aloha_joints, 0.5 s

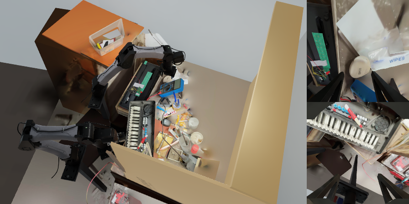R joints 14 66 57 -67 -3 -15, 213 -161 239, 21 12 -97, 50 -87 0, 92. L joints 23 138 124 -72 -2 -58, 440 431 144, 3 7 -100, 99 -15 2, 65. Camera 504 -511 1355, -9 51 -86, 99 17 0
[0.409, 2.403, 2.156, -1.253, -0.041, -1.012, 0.71, 0.242, 1.150, 0.993, -1.167, -0.058, -0.265, 1.00]

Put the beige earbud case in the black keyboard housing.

[0.401, 2.439, 2.117, -1.182, -0.038, -1.023, 0.72, 0.242, 1.150, 0.993, -1.167, -0.058, -0.265, 1.00]
